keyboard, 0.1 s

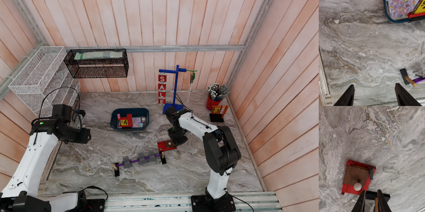R 91 823 411, -3 100 -2, 50 -1 -86, 18. L -368 685 372, 4 93 36, 99 0 -11, 60. Camera 893, 0 77 64, 100 0 0

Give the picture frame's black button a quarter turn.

L> x1
